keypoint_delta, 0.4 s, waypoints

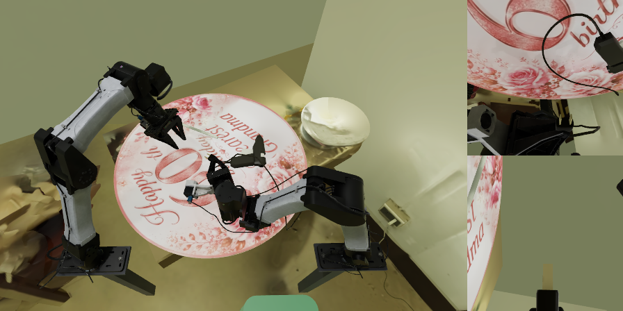R -57 696 453, -28 4 96, -19 -98 -1, 12. L -166 642 488, 49 85 -21, 52 -9 85, 36. Camera 1120, 0 83 56, 100 0 0

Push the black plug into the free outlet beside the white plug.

R570437524509552484531580500 L500500501497501494503499502
